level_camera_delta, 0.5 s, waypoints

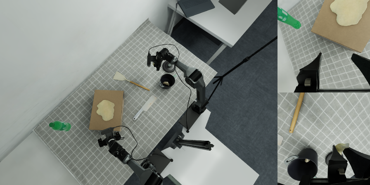R 137 1158 569, -12 98 12, 0 -12 99, 26. L -211 1119 5, -37 89 28, 90 26 36, 91. Camera 1273, 0 96 28, 100 0 0

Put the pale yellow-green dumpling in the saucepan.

R597498379488525494495 L500500500500500500502
